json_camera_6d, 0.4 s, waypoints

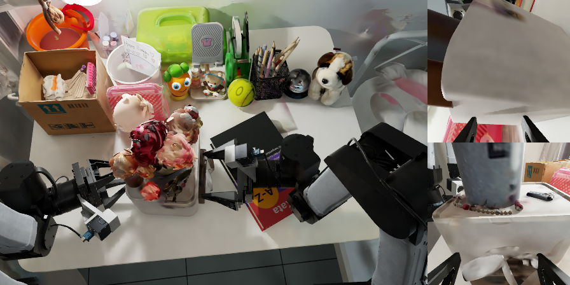R -12 67 681, -99 3 10, 2 -89 46, 87. L -181 67 682, 89 -33 32, -1 69 73, 51. Camera 728, 1 -40 -91
{"right": {"position": [-0.012, 0.067, 0.681], "rotation": [-0.103, -0.456, -0.884, 0.017, -0.889, 0.457], "gripper": 0.087}, "left": {"position": [-0.181, 0.067, 0.682], "rotation": [0.455, 0.651, -0.608, -0.007, 0.685, 0.728], "gripper": 0.051}}

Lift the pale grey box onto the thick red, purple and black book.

{"right": {"position": [-0.010, 0.058, 0.679], "rotation": [-0.098, -0.450, -0.888, 0.025, -0.893, 0.450], "gripper": 0.088}, "left": {"position": [-0.185, 0.063, 0.680], "rotation": [0.475, 0.660, -0.582, -0.009, 0.665, 0.747], "gripper": 0.050}}
